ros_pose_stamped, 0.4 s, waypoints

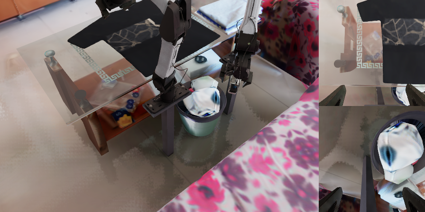R -97 -78 419, 13 -3 -99, 81 58 9, 92. L 274 272 747, 47 -1 -88, 1 -100 2, 92. Camera -642 733 1339, 53 -38 -76, -61 -79 -3
right_pose: {position: {x: -0.0967, y: -0.0776, z: 0.4189}, orientation: {x: 0.457, y: 0.887, z: 0.017, w: 0.066}}
right_gripper: {position: 0.0922}
left_pose: {position: {x: 0.2741, y: 0.2725, z: 0.7475}, orientation: {x: 0.970, y: 0.006, z: 0.241, w: 0.007}}
left_gripper: {position: 0.0922}

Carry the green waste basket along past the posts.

right_pose: {position: {x: -0.0921, y: -0.0807, z: 0.3905}, orientation: {x: 0.454, y: 0.888, z: 0.017, w: 0.070}}
right_gripper: {position: 0.0508}
